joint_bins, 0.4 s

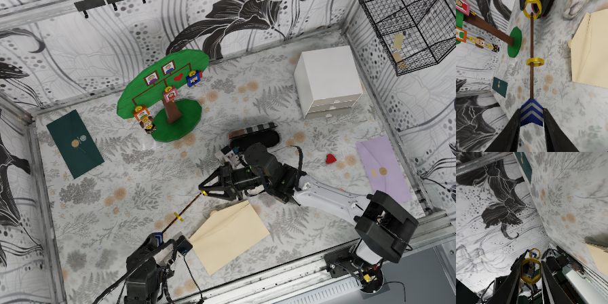R joints 38 101 59 18 -45 97, 299 72 179, 10 95 -29, -43 -22 -88, 31. L joints -24 38 43 -51 -4 50, 205 232 191, 67 -19 -71, -72 -38 -58, 31. Camera 116 69 1112, 27 -9 -96, -31 -95 0

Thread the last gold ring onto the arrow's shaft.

132 128 128 129 132 130 0 128 128 128 128 128 128 0
